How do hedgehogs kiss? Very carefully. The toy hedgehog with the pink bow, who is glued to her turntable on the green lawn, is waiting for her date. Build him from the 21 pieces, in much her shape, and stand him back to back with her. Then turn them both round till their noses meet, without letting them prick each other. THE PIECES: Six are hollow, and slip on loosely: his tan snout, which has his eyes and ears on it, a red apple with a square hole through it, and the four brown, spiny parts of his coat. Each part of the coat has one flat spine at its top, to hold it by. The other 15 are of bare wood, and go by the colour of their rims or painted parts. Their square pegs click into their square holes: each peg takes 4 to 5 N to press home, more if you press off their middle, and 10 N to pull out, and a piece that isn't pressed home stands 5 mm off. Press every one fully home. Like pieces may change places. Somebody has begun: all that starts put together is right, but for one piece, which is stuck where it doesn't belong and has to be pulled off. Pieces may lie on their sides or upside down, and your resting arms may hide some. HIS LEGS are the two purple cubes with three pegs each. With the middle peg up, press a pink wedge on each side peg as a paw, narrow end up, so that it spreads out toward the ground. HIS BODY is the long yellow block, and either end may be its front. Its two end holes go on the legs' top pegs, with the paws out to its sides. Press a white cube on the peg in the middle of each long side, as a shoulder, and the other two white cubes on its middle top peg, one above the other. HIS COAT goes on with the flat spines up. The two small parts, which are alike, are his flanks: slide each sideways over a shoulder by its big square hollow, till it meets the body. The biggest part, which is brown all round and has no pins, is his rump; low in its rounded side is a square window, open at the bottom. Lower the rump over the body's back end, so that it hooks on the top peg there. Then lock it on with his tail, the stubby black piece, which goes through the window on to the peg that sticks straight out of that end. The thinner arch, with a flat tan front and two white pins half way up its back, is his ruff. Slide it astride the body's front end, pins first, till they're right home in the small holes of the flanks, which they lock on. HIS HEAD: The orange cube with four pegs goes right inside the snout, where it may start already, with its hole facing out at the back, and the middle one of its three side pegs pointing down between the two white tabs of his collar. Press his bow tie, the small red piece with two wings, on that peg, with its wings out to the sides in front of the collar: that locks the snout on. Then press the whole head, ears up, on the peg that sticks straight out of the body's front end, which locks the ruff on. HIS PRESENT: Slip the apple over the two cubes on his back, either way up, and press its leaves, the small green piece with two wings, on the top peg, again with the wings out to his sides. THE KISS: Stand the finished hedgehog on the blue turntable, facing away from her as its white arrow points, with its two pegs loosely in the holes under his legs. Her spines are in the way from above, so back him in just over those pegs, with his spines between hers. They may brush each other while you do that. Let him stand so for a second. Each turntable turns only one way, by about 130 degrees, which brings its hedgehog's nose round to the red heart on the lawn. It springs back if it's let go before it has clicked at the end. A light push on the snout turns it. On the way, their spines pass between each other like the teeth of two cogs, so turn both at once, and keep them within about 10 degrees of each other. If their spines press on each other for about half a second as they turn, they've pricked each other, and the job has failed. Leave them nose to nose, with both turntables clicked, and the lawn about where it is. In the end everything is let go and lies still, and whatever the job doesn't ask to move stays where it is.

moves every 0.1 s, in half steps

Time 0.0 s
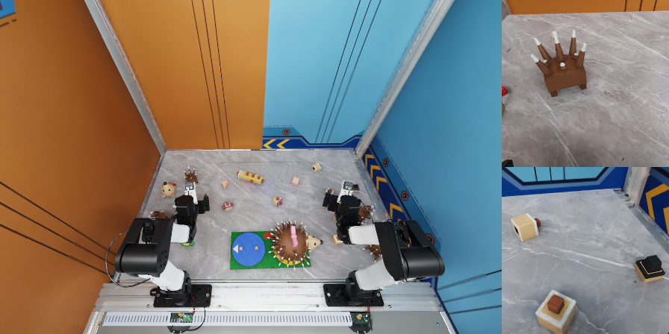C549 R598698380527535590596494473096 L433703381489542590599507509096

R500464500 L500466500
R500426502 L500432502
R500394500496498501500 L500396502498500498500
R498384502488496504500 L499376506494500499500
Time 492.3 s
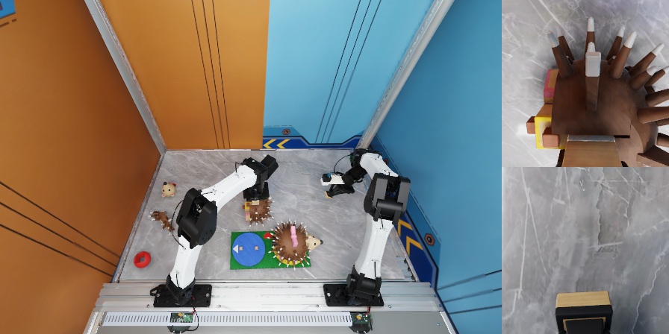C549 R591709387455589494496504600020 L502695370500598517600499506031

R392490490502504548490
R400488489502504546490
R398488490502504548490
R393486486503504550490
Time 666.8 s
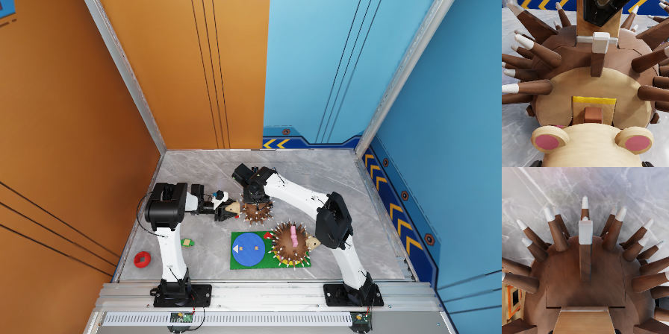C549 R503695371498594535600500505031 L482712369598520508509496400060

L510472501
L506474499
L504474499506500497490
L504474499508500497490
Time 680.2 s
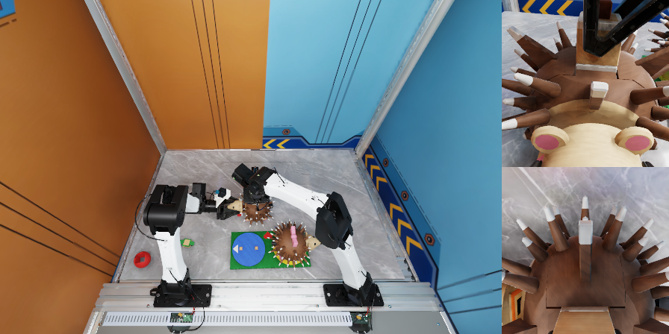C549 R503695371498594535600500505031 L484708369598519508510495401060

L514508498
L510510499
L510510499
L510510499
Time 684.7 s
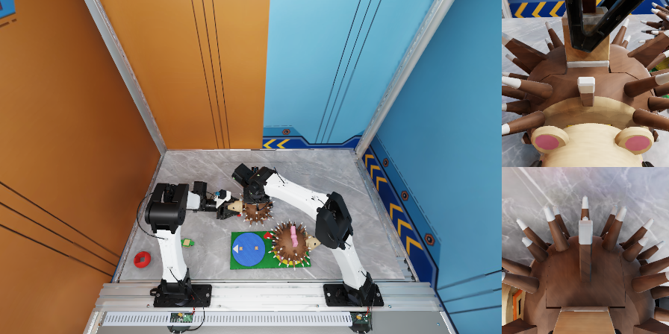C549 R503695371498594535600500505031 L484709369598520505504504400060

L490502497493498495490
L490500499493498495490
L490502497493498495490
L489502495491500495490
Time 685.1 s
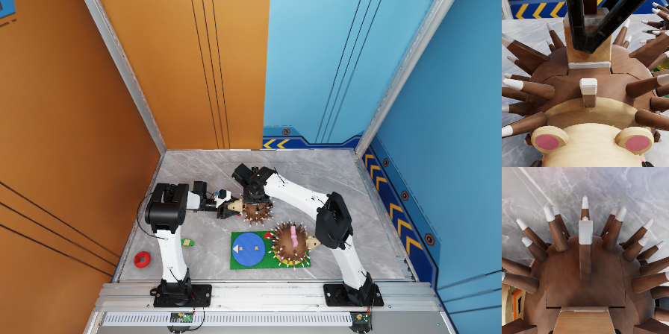C549 R503695371498594535600500505031 L484709369598520505504505400060

L489502495491500495490
L489502495489500495490
L490502497491498495490
L490502497491498495490
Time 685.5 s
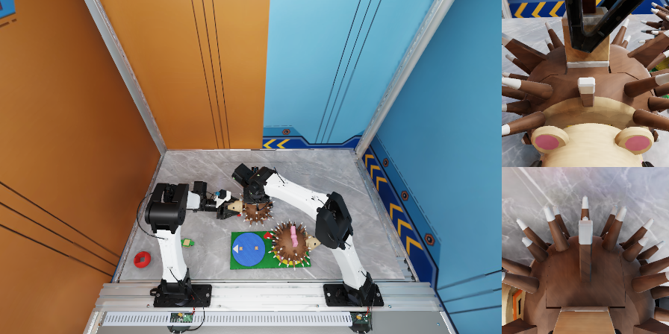C549 R503695371498594535600500505031 L484709369598520505504504400060

L490502497493498495490
L489502495491498495490
L489504495491498495490
L489504493491498495490
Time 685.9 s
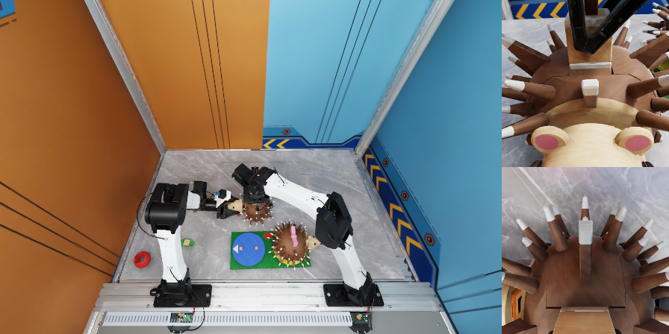C549 R503695371498594535600500505031 L484708369598520505504505400060

L489504493491500495490
L489504493489500495490
L489504491489500495490
L489502495491498495490
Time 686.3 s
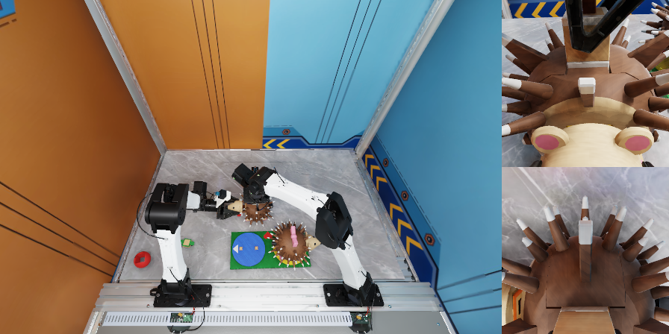C549 R503695371498594535600500505031 L484709369598520505504504400060

L490502497491498495490
L490502497493498495490
L489504495491498495490
L489504495491498495490
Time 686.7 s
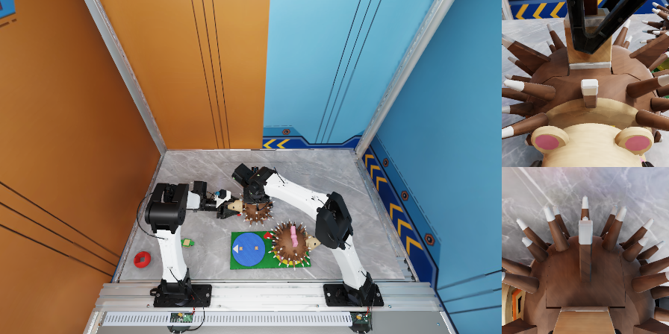C549 R503695371498594535600500505031 L484708369598520505504505400060

L489504493489498495490
L489504493489500495490
L489504493489500495490
L489504493489498495490
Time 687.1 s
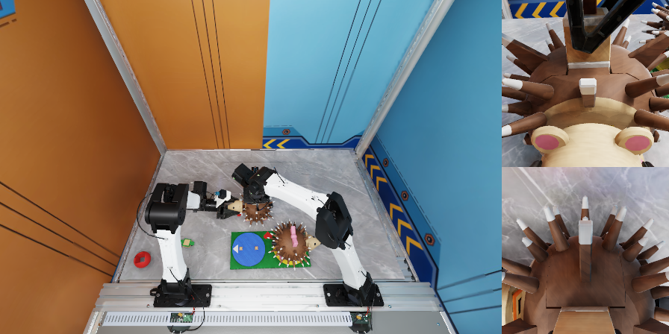C549 R503695371498594535600500505031 L484709369598520505504504400060

L489502495491498495490
L490502497491498495490
L489504495491498495490
L489504493491498495490
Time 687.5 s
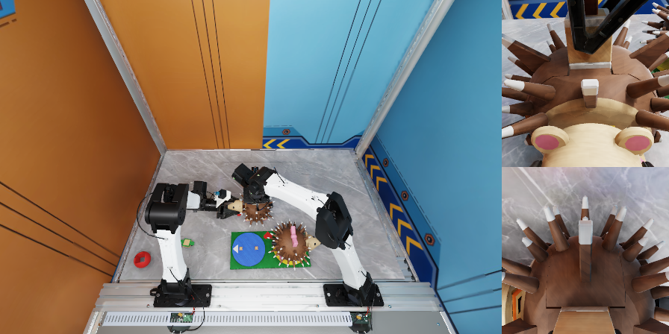C549 R503695371498594535600500505031 L484708369598520505504505400060

L493504495491498495490
L499504494489500495490
L497504494489500495490
L497504492489500495490
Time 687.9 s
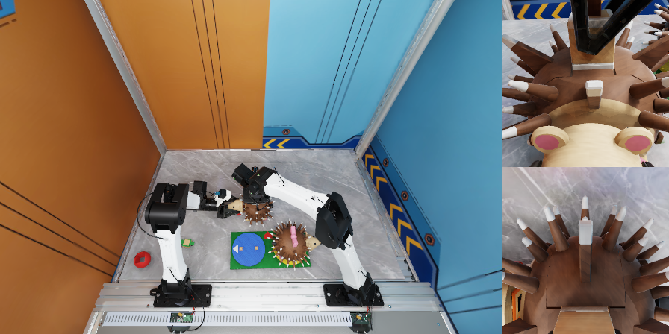C549 R503695371498594535600500505031 L484708370598519506505505400060

L495504493491500495490
L495504493491500495490
L495504493491500495490
L495506491489500495490
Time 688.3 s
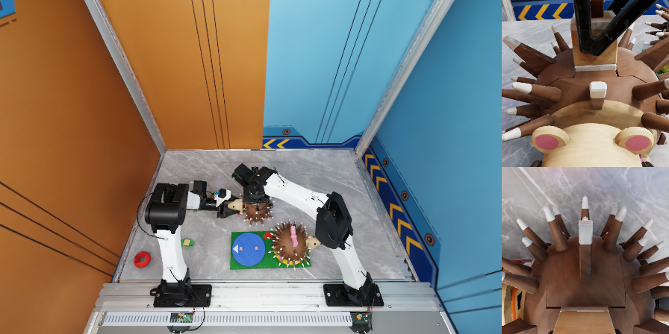C549 R503695371498594535600500505031 L485708370598519506505505400060

L495506491489500495490
L494506489489500495490
L494506489489500495490
L494506489489500495490
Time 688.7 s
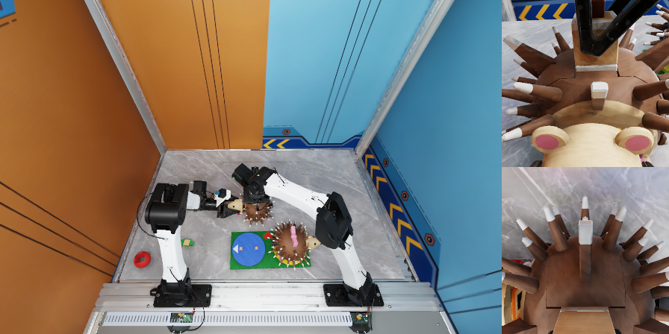C549 R503695371498594535600500505031 L485708370598519506505505400060

L494506489489500495490
L494506489489500495490
L494506489489500495490
L488506489489500495490
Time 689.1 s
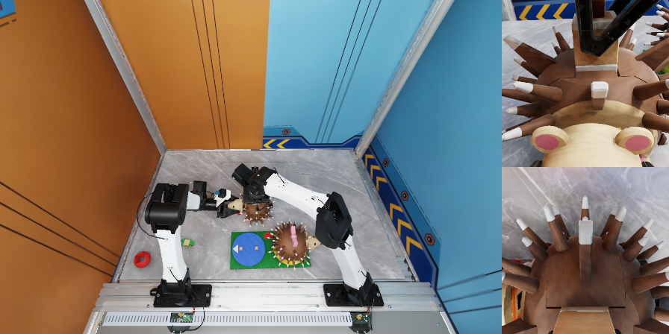C549 R503695371498594535600500505031 L485708370598519506506505400060

L484506488489500495490
L486506488489500495490
L488504489491502495490
L489502493493500495490
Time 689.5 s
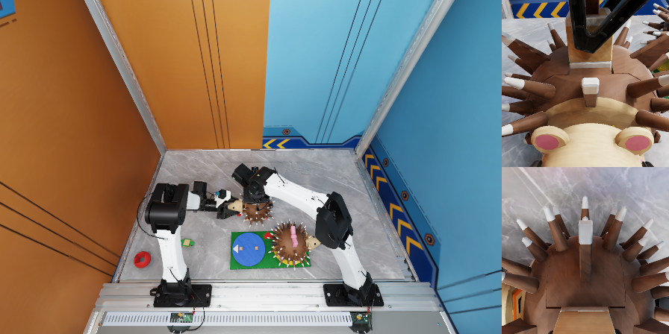C549 R503695371498594535600500505031 L484709369598519505505503400060

L487502496493500495490
L487502496493500495490
L489502495493500495490
L490500497493500495490
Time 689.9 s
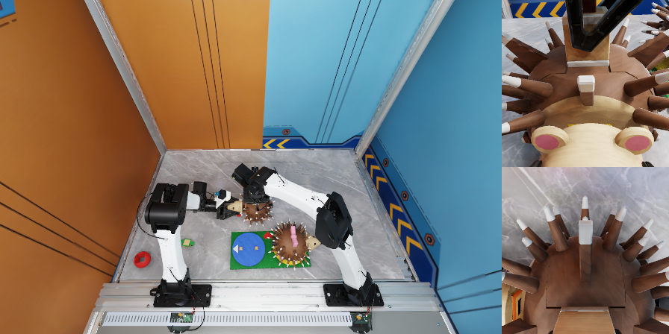C549 R503695371498594535600500505031 L484709369598519505505504400060

L490500497493500495490
L490500497493500495490
L490500499493500495490
L490500499493500495490
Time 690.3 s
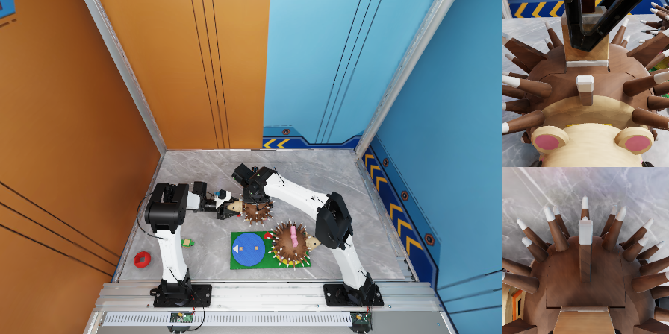C549 R503695371498594535600500505031 L484709368598520505504504400060

L490500499493498495490
L490502497491498495490
L490502497491498495490
L489502495491500495490
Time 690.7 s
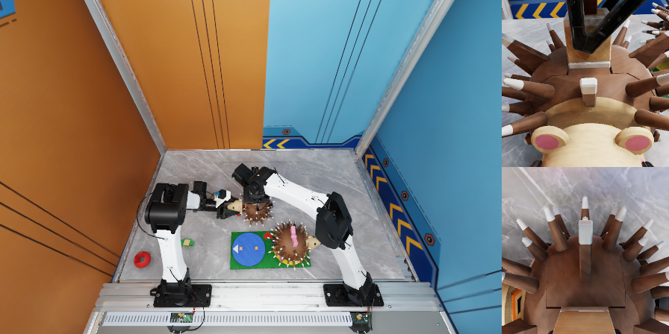C549 R503695371498594535600500505031 L484708369598519505504504400060

L489502495491500495490
L494502497491498495490
L498502498491498495490
L498502498491498495490
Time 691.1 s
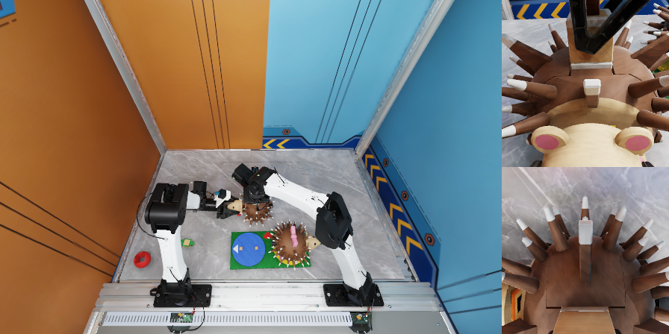C549 R503695371498594535600500505031 L484708369598519506505505400060

L497504494491500495490
L495504495491500495490
L495506493491500495490
L495506493489500495490
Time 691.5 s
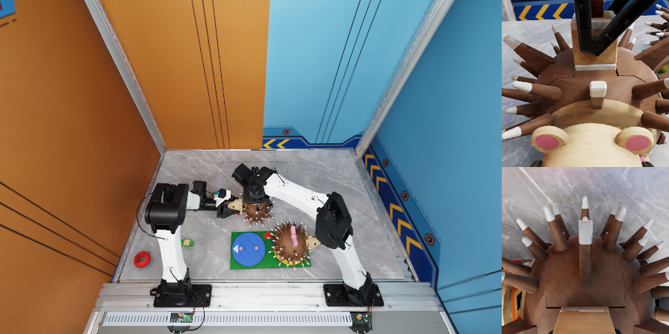C549 R503695371498594535600500505031 L484708370598519506505505400060

L495506491489500495490
L495506491489500495490
L495508491489500495490
L494508489490500497490
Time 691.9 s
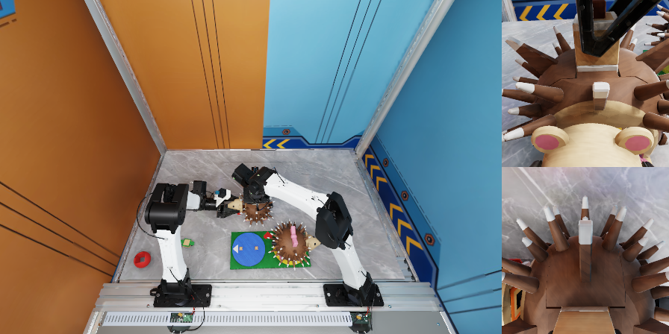C549 R503695371498594535600500505031 L484708370598519506506505400060

L494508489490500497490
L494508489490500497490
L494508489490500497490
L494508489490500497490
L490508487489500495490
L484508486490500497490
L488508485490502497490
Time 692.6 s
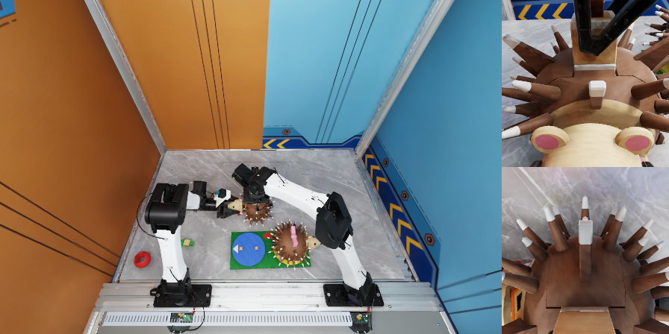C549 R503695371498594535600500505031 L484708369598519506505504400060

L488506489492502497490
L489502495493500495490
L490500499495500495490
L492500499495500495490
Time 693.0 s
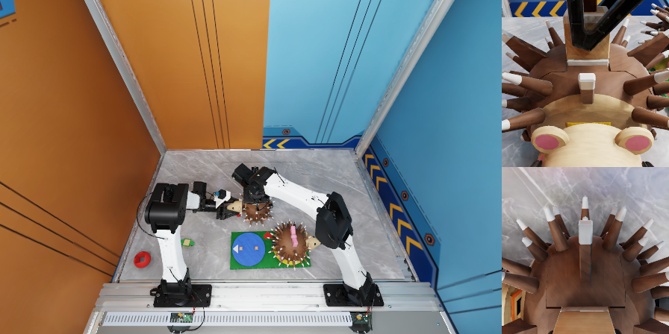C549 R503695371498594535600500505031 L484709368598519505505502400060

L492500499
L492500501
L492500501
L492500501
L492498501
L492498501
L492498501
L492498501
L498496502
L503496504
L503496504
hold
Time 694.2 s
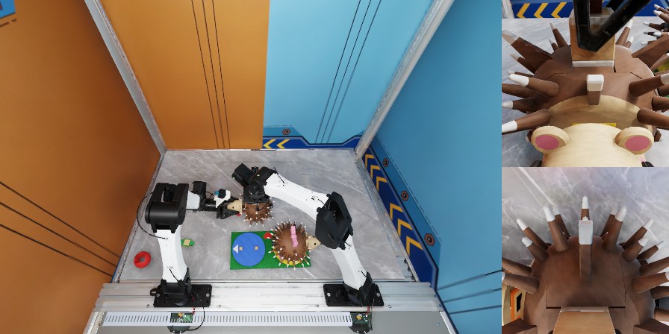C549 R503695371498594535600500505031 L484709369598519506505503400060

hold
L499500494495500497490
L499502494
L499502494
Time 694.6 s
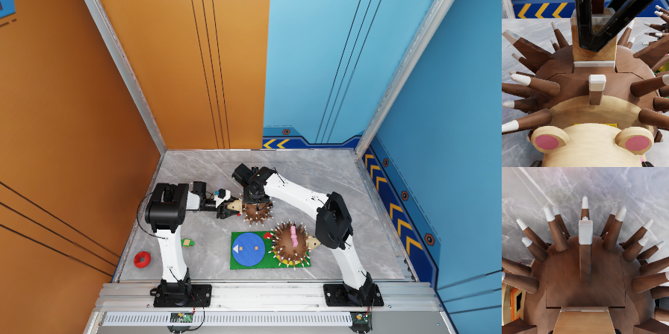C549 R503695371498594535600500505031 L484709369598519506506502400060

L499500496
L499500496
L499500494
L499500494
L499500494
L499500494
L499500494
L499500494
L495502493
L491504491
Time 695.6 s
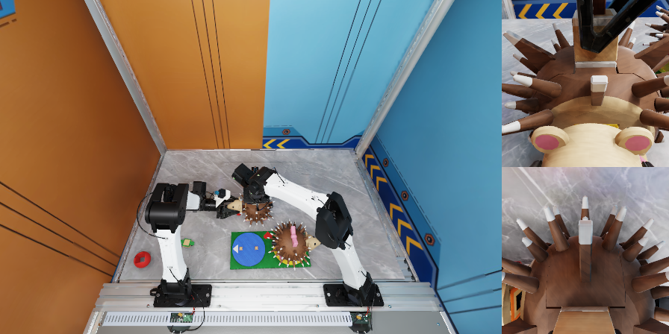C549 R503695371498594535600500505031 L484708370598518506506502400060

L491504491
L495502491
L495502495
L494500497
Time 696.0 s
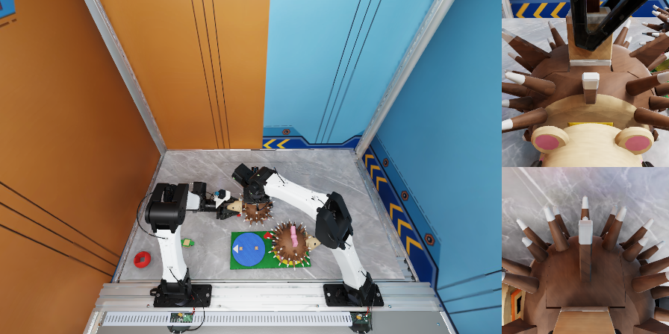C549 R503695371498594535600500505031 L484709369598519505505502400060

L494500497
L494500497
L494500499
L494500499
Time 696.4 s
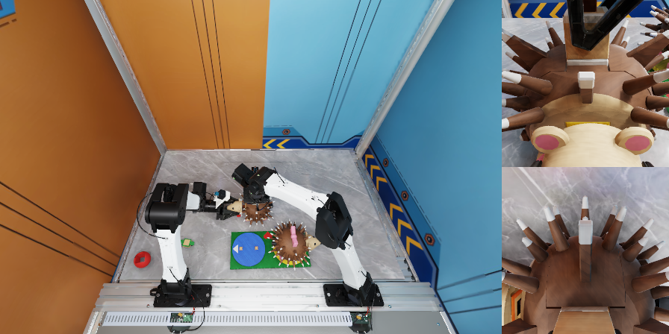C549 R503695371498594535600500505031 L484709368598518505505501400060

L494500501
L494500503
L494500503
L494500503
L494500503
L499500504
L503500506
L503500506
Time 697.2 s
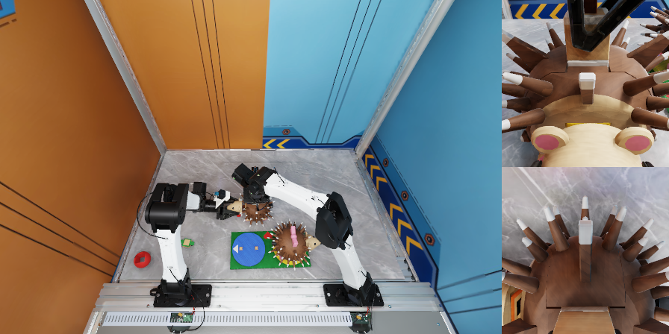C549 R503695371498594535600500505031 L484709369598518505505502400060

hold
hold
hold
L500504498
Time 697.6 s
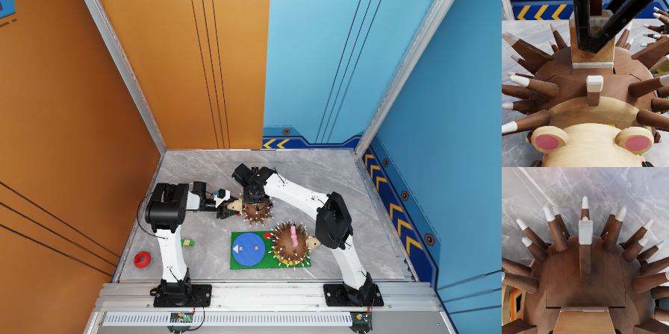C549 R503695371498594535600500505031 L484708369598518506505502400060

L500504498
hold
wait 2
L501500496
L503502494
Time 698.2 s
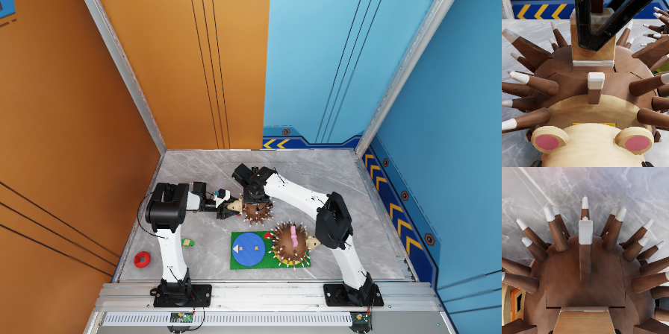C549 R503695371498594535600500505031 L484709369598518505505501400060

L507500495
L512500498
L512498500
L510496501
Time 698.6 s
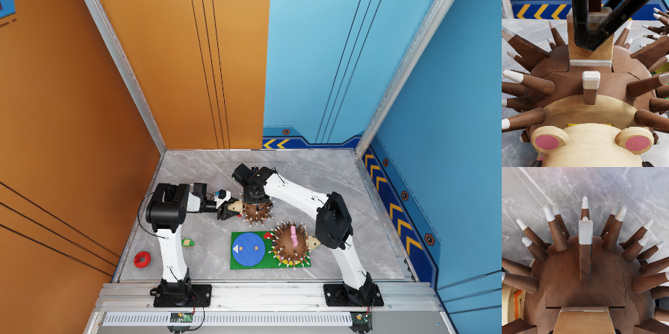C549 R503695371498594535600500505031 L485709369598517506506500400060

L508498501
L506498499
L504500499
hold
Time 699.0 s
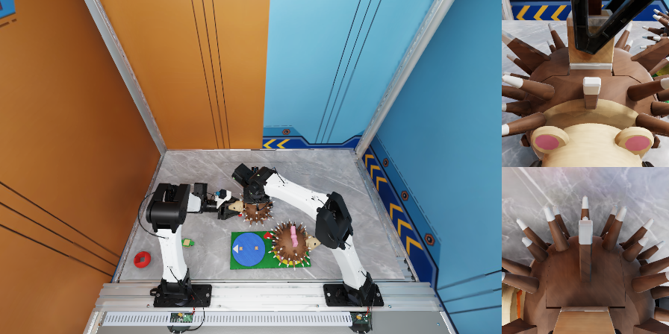C549 R503695371498594535600500505031 L485709369598517505505500400060

hold
R502528486492498497490 L516498496500502500490
R502554471481498493490 L527494492502506498490
R503570463477496491490 L533492489502508498490
R495568464477496495490 L537490487501510496490
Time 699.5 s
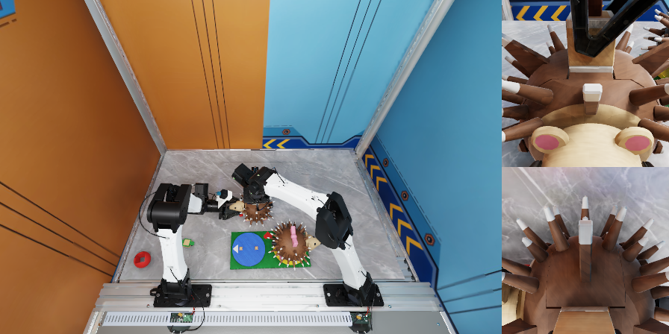C549 R503695371498594535600500505031 L487709369598517505505500400060

R487566465477496497490 L540488482503514495490
R489566465477496497490 L536488483503512495490
R487566465477496497490 L532488482503512495490
R487566465477496497490 L532488482503512495490
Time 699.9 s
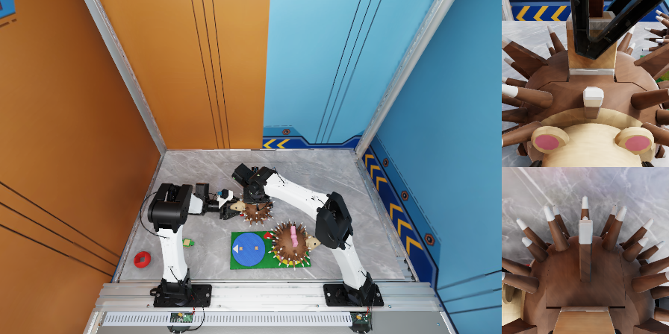C549 R503695371498594535600500505031 L487709369598517506506500400060

R487566465477496497490 L532488482503514495490
R491550475484496498490 L520492487502510498490
R493536481488496500490 L511494492502506498490
R496526486492498499490 L505496495500504500490
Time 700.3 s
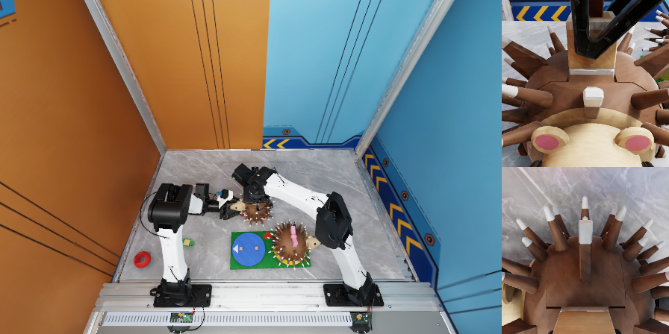C549 R503695371498594535600500505031 L487709369598517506506500400060

R497520490494498499490 L499498496500502500490
R497514492496498501490 L496500499
R499508496 L492500501498500500490
R500504498498500500490 L488502502498498502490
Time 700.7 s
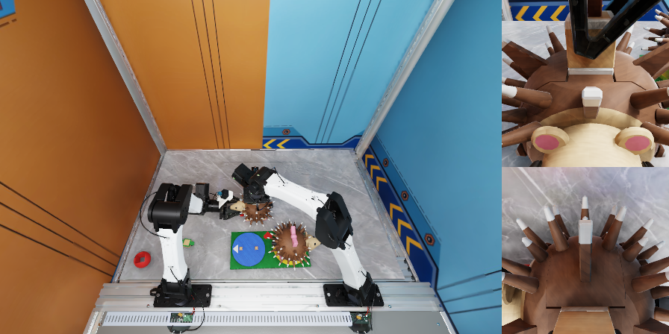C549 R503695371498594535600500505031 L487709369598517505505501400060

R500500500500500500490 L490502501
L496500501
L502500498498500500490
hold
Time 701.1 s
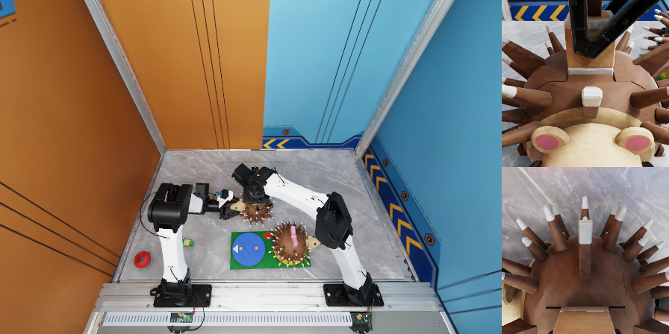C549 R503695371498594535600500505031 L487709369598517505505501400060

hold
hold
hold
hold
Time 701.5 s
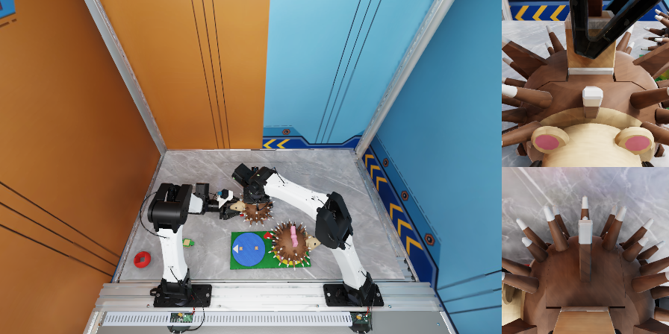C549 R503695371498594535600500505031 L487709369598517505505501400060

L500500498500500500526
L500500498500500500526
L500500500500500500523
hold
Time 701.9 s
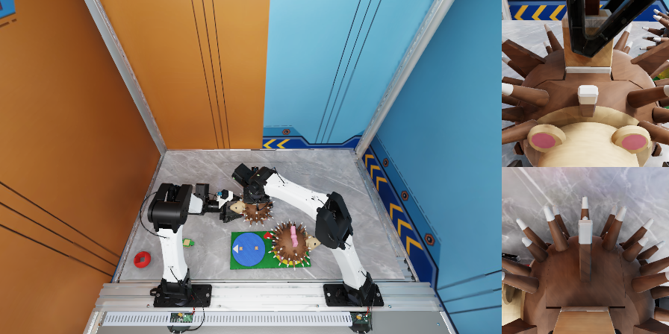C549 R503695371498594535600500505031 L487709368598517505505500400085

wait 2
L482494502
L468492502500500500500
L468490504
L466488505
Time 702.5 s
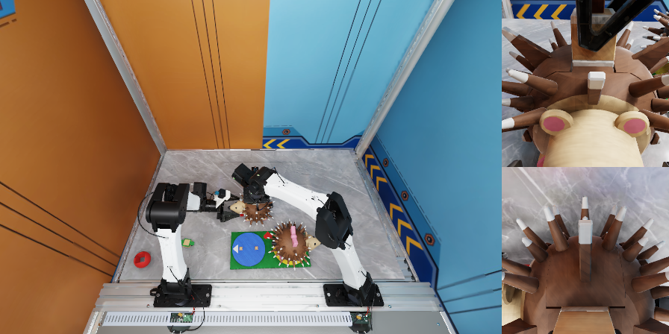C549 R503695371498594535600500505031 L484709369598517505505499400085

L471490496
L473490494
L479492495
L481496493
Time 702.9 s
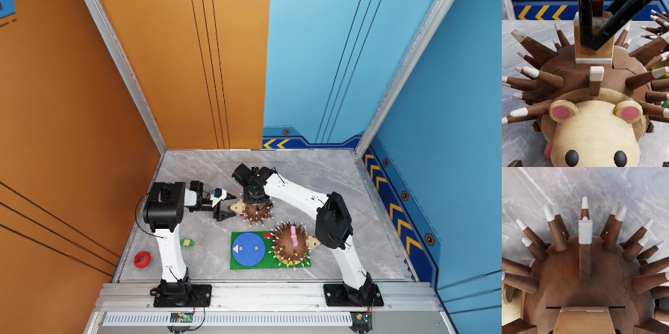C549 R503695371498594535600500505031 L480708369598517505505500400085

L483498492
L479496497
L477496497
L481496496
